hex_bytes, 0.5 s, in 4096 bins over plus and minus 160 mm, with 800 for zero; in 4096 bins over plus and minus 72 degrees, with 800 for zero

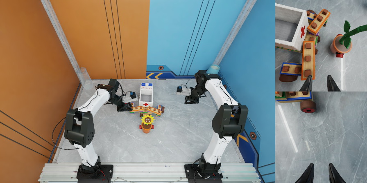R 323 715 522, -29 95 12, 29 -3 96, 27. L -53 716 469, 67 75 1, 10 -7 -99, 27. Camera 871, -1 76 65, 100 1 0

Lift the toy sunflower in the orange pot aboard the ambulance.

78E8087CC80080480DB54825A918D2760A46820B66
